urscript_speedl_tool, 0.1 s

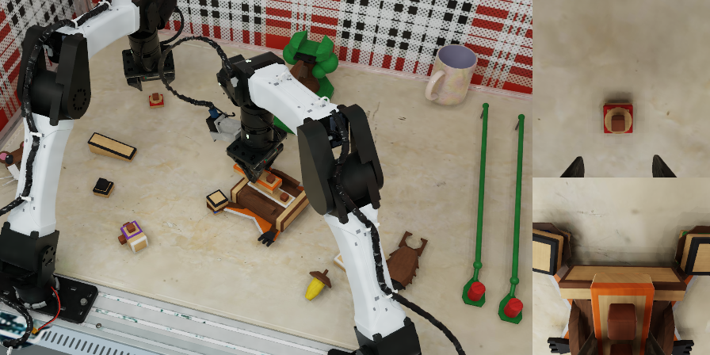R -13 875 739, 0 100 0, 61 0 79, 31. L -243 880 996, -5 97 25, 98 0 19, 53. Camera 952, 0 77 64, 100 0 0

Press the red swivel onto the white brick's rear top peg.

speedl(in_tool([-0.001, -0.001, 0.012, 0.00, 0.00, 0.00]), a=5) # right
rq_move(255) # right
speedl(in_tool([0.000, 0.000, 0.000, 0.00, 0.00, 0.00]), a=5) # left
rq_move(111) # left
